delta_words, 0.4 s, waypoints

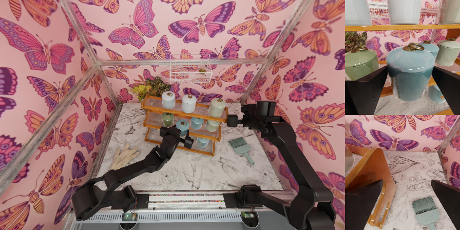R 360 522 405, -4 65 76, 100 1 5, 86. L 44 573 368, 44 16 89, 90 0 -44, 72. Camera 800, -1 77 63, 100 1 0

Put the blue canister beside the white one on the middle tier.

R right 0 tipaway 0 L right 4 down 3 away 18 tipaway 0 close 15
